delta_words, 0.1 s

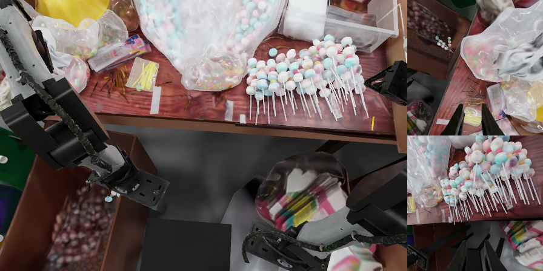R 381 573 331, -29 82 49, 88 43 -21, 22. L -391 607 391, -24 96 13, -33 -20 92, 22. Camera 814, 0 94 34, 100 0 0

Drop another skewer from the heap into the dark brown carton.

R right 0 tipaway 0 open 1 L right 55 up 1 away 72 tipnear 2 cw 18 tipright 1 open 1
